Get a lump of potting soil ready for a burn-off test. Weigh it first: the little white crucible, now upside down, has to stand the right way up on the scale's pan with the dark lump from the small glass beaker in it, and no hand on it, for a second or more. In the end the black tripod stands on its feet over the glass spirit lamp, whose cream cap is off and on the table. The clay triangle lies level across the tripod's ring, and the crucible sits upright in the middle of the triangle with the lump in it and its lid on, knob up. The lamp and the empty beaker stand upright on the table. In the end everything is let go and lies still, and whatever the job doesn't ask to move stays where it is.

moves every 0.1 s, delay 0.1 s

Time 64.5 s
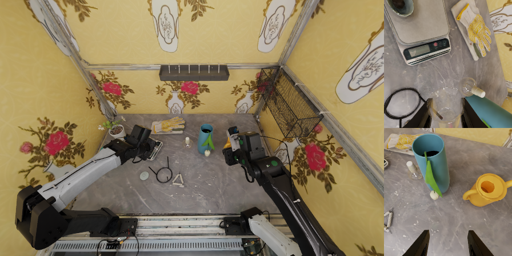C550 R540641331479572566596501529047 L448657345511579560552444564033

L561473489538525523490
L565476491538523521490
L568478492539521519490
L569486494538518517490
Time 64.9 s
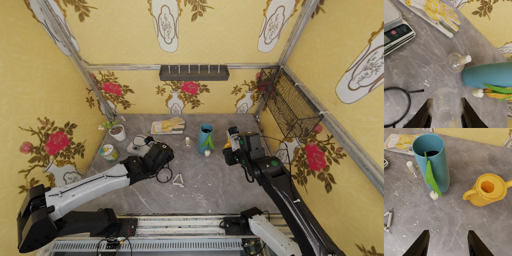C550 R540641331479572566596501529047 L472656337521562575580445524033

L569491493537516516490
L565494495536514513490
L562494496535513511490
L556497499533511510490
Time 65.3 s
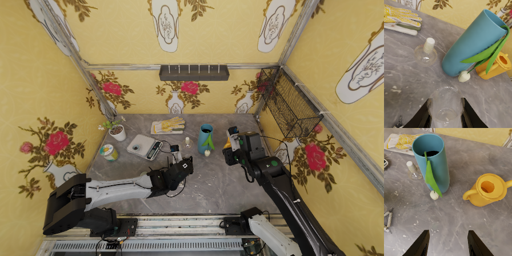C550 R540641331479572566596501529047 L496662332532545583590459488033

L553499499532510509490
L548502501531508508490
L546502502530507507490
L541502504527506505490
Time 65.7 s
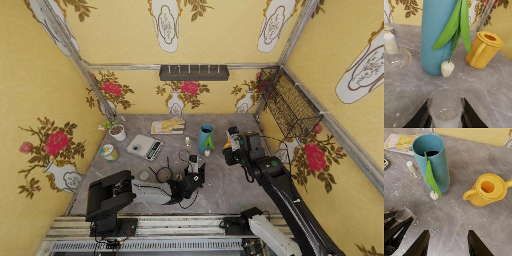C550 R540641331479572566596501529047 L512675330541532586591479465033

L537503504525505505490
L526504503520503503490
L518506501516501503490
L510503500511500501490
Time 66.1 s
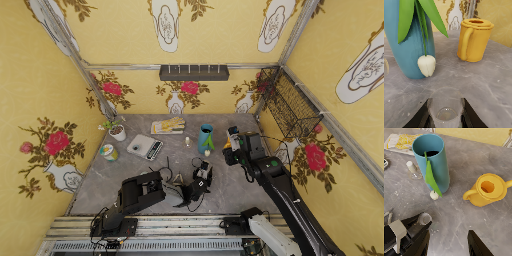C550 R540641331479572566596501529047 L522686332545522586589496454033

L507500499508499499490
L505496499506498497490
L504496498505498497490
L503497498505498497490
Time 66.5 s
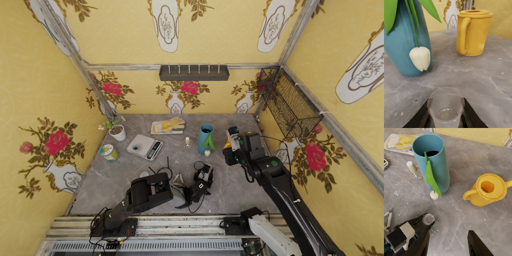C550 R540641331479572566596501529047 L523691332546519587588501453033

L503498498504498498490
L502499498504497499490
L502501498503498500490
L501501498503498500490
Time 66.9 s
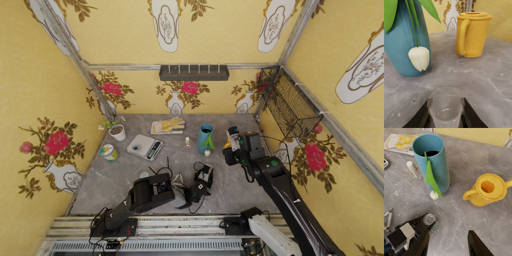C550 R540641331479572566596501529047 L524691332546517587588499453033

L501501498502498501490
L501501498502498501490
L501501498502498502490
L501501498502498502490
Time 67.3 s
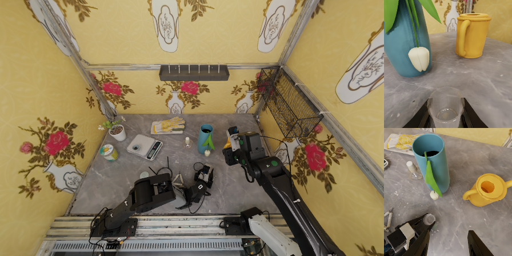C550 R540641331479572566596501529047 L524691332546516587588499453033

L501501498502498502490
L500501498
L500501498
L499501498
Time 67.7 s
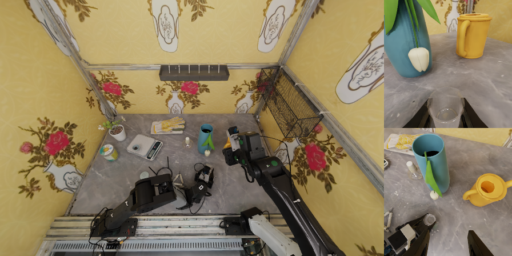C550 R540641331479572566596501529047 L524691332545515588589500454033

hold
hold
hold
hold
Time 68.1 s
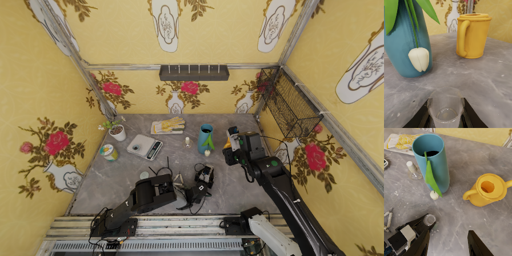C550 R540641331479572566596501529047 L524691332545515588589501455033

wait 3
L499501500499500500525
L499501500499500500525
L499501500499500500522
hold
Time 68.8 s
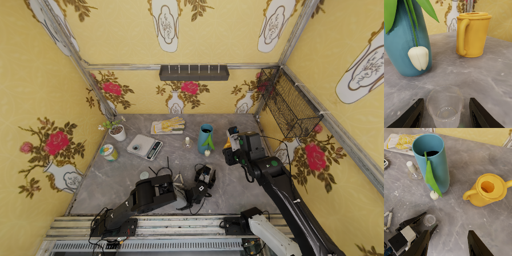C550 R540641331479572566596501529047 L524692331545516588589502455057

L500498501
L500497501
L499494500
L497490499500499499500
L492483489
L488474480501498498500
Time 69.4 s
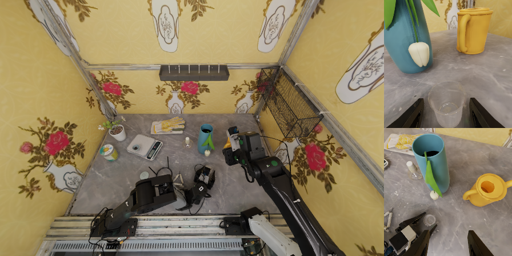C550 R540641331479572566596501529047 L522694330544518588589504455057

L483465471501498498500
L481461468501498498500
L479457477500499500500
L479456487500499502500
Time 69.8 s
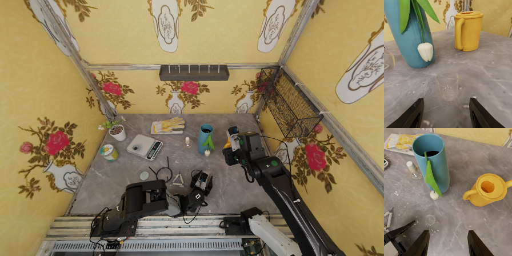C550 R540641331479572566596501529047 L518687320546519587588506453057

L477455497498499505500
L475456501497500508500
L469457507493503513500
L464458510490505517500
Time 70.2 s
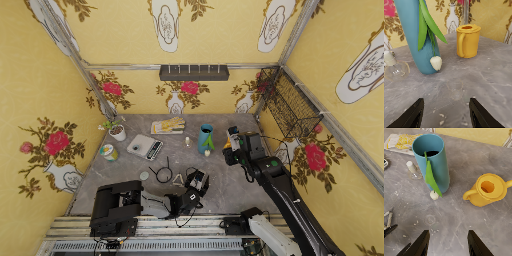C550 R540641331479572566596501529047 L511672317546522586587508451057

L458460520486506518500
L456464525482508518500
L460472534480509515500
L464476539479510512500
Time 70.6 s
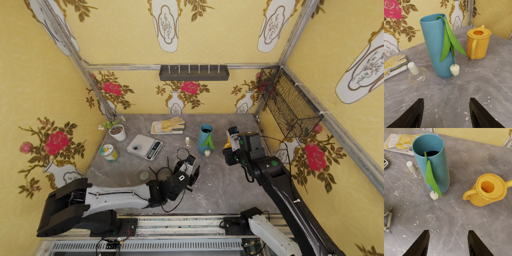C550 R540641331479572566596501529047 L498656325545537581585511448057

L469491545479510510500
L475501549479510507500
L484514552481509504500
L492526555483508502500
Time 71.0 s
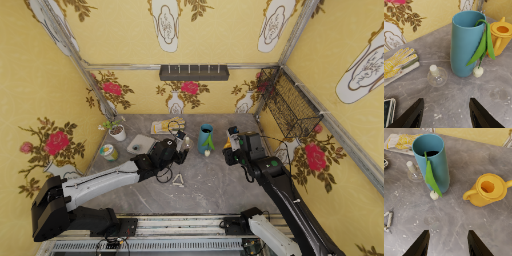C550 R540641331479572566596501529047 L486651345543555572584506446057

L500536549488507500500
L505536546494505499500
L507526533499504498500
L509513526502503498500
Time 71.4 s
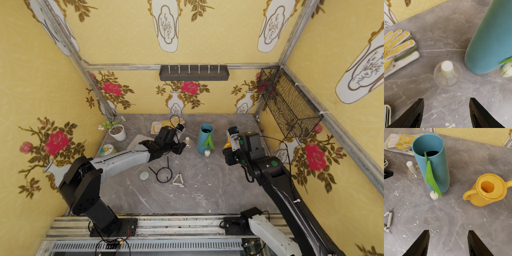C550 R540641331479572566596501529047 L482668360540569560583500444057

L508493519505502496500
L508482517507502495500
L506479515507501495500
L505480514507501496500
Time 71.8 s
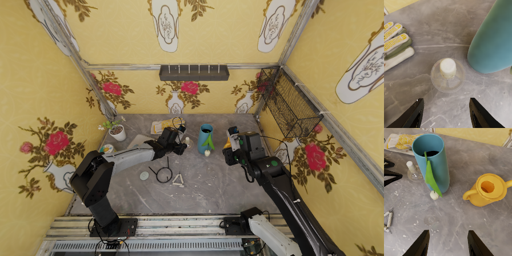C550 R540641331479572566596501529047 L483674362541571558582499443057

L504481513506501496500
L503481513506501497500
L503484511505501497500
L502490507503500498500
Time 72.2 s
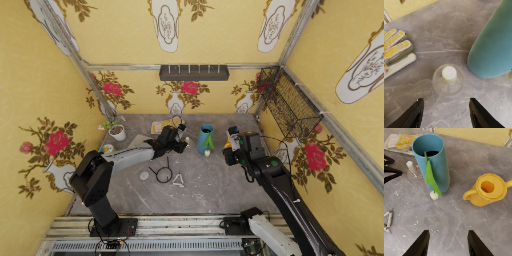C550 R540641331479572566596501529046 L484671364542568560582500443057

L501496502
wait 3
R494500500503498499500 L504503503501500500500
R488501500505497499500 L508506506
R470506495508491500500 L514515512
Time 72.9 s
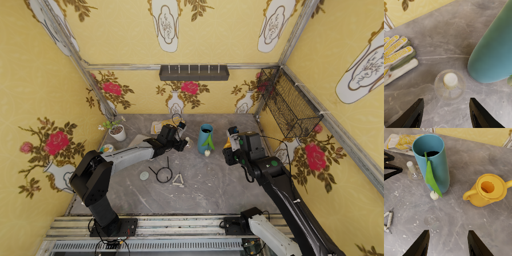C550 R540641331479571567595501530046 L485669366544566562582500442057

R456512490510487500500 L518523514
R444516486511484502500 L517525514
R440516485512484503500 L514523513
R437515485513484505500 L511514509
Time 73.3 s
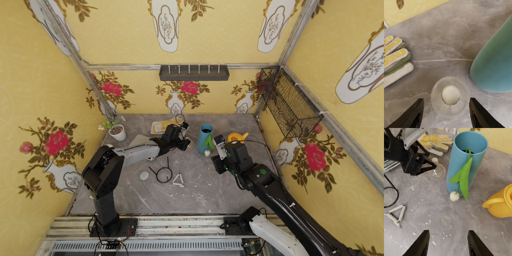C550 R524647325466567565587497548046 L488676371543566561582500442057

R435514485513484507500 L509508506
R434513485512484509500 L506504502
R433513485511484510500 L504503501
R432513483511483510500 L503504499
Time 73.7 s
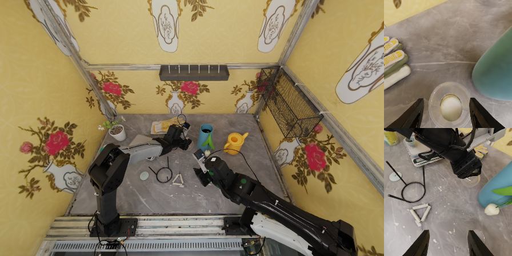C550 R503656317448561560573495568046 L490678373544565562582500442057

R431512482511482511500 L503504499
R436513481510483510500 L503505499
R441515481509483508500 L503505498
R457514485507486505500 L502505498
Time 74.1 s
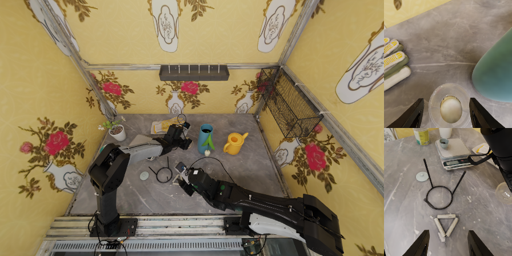C550 R481666308433555550556494582046 L490678374544565562582500442057

R471514488505490501500 L502503498
R485506493504494501500 L501501499
R491501495503496501500
R496499497502498501500
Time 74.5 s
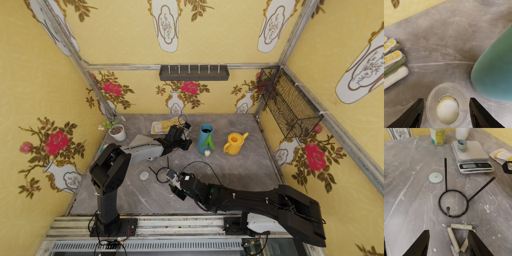C550 R474670306429554546550492586046 L491679373544565562582500442057

R497500497
R498501497
R498502497
R498502497
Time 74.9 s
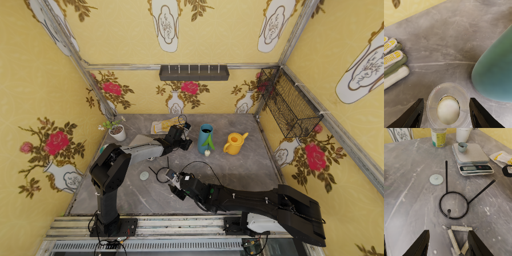C550 R473669305428553546549492587046 L491679373543565562582500442057

R500503498
R501503499
R502503500
R501502500
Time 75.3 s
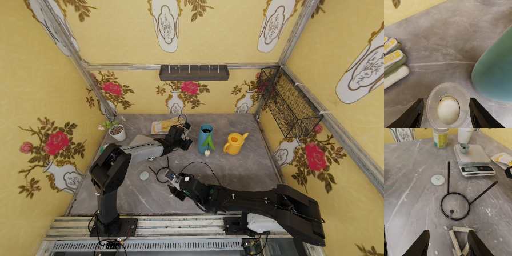C550 R473669305428552546549491587046 L491679373543565562582500443057

hold
hold
hold
L500500500499500500460
L500501499499500500460
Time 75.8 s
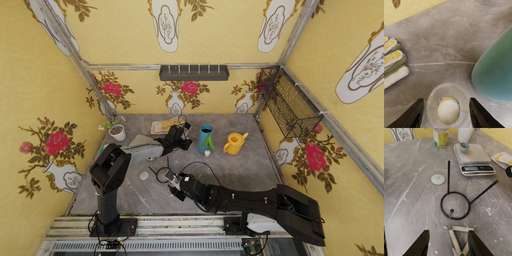C550 R473670305428553546549491587046 L491679373543565562582500443047

L499501499499500500462
L499502498499500501473
L499502498499500501473
L499502498499500501473
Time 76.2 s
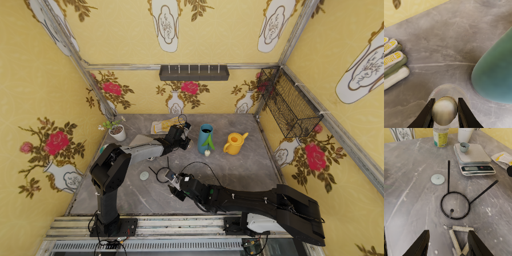C550 R473670305428553546549491587046 L491678374543565562582500443027

R512507494496499495500 L499500498
R523515487493497490500 L498499498498500501490
R543514476488496485500 L498493497
R558509468484495482500 L497488496498500502490
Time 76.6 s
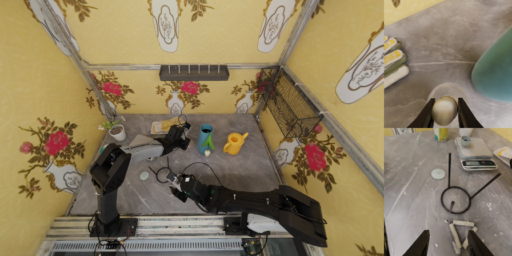C550 R477672303430558543547491588046 L491679373543566561582500443027

R563499466483495484500 L497478496
R564497467483496485500 L498469496498501501490
R547495477487498490500 L500456496500501499490
R530490486491499495500 L502445495503502497490
